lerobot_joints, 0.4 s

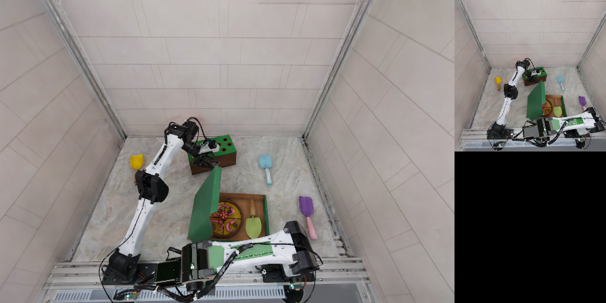R joints 97 101 96 -89 12 10, -2 -2 179, 23 -3 -97, -97 6 -23, 92. L joints -21 155 165 -93 53 75, 426 -7 155, -23 -76 -61, 97 -22 -9, 46. Camera -122 -58 893, 64 -2 -77, -2 -100 1
{"right_j1.pos": 96.5, "right_j2.pos": 100.9, "right_j3.pos": 95.6, "right_j4.pos": -88.5, "right_j5.pos": 12.2, "right_j6.pos": 10.3, "right_grip.pos": 99, "left_j1.pos": -21.0, "left_j2.pos": 154.8, "left_j3.pos": 164.8, "left_j4.pos": -93.1, "left_j5.pos": 52.5, "left_j6.pos": 74.7, "left_grip.pos": 50}

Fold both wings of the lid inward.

{"right_j1.pos": 93.0, "right_j2.pos": 98.2, "right_j3.pos": 90.2, "right_j4.pos": -84.8, "right_j5.pos": 14.5, "right_j6.pos": 7.1, "right_grip.pos": 100, "left_j1.pos": -23.0, "left_j2.pos": 145.4, "left_j3.pos": 142.9, "left_j4.pos": -87.1, "left_j5.pos": 53.4, "left_j6.pos": 76.2, "left_grip.pos": 59}
